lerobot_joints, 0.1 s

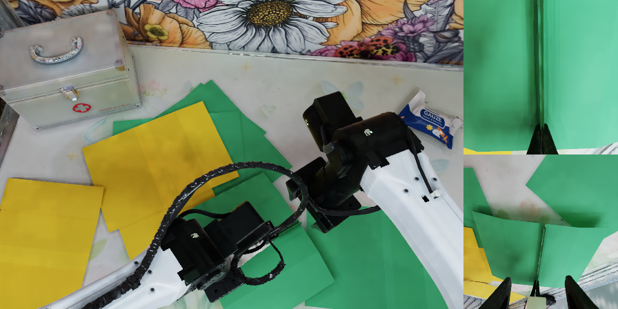R joints 25 115 104 -79 -13 76, 329 -110 140, -10 20 -97, -77 -63 -5, 55. L joints -49 104 73 -52 2 7, 229 31 68, 5 -12 -99, -83 -56 3, 2. Camera 149 3 772, 40 3 -92, 8 -100 0
{"right_j1.pos": 24.8, "right_j2.pos": 114.9, "right_j3.pos": 103.7, "right_j4.pos": -79.3, "right_j5.pos": -12.7, "right_j6.pos": 75.7, "right_grip.pos": 58, "left_j1.pos": -48.7, "left_j2.pos": 104.5, "left_j3.pos": 73.4, "left_j4.pos": -51.6, "left_j5.pos": 2.5, "left_j6.pos": 6.9, "left_grip.pos": 3}

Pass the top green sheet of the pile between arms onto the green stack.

{"right_j1.pos": 26.0, "right_j2.pos": 116.3, "right_j3.pos": 102.7, "right_j4.pos": -78.9, "right_j5.pos": -13.6, "right_j6.pos": 80.5, "right_grip.pos": 59, "left_j1.pos": -50.4, "left_j2.pos": 100.8, "left_j3.pos": 73.4, "left_j4.pos": -49.2, "left_j5.pos": 1.1, "left_j6.pos": 3.8, "left_grip.pos": 0}
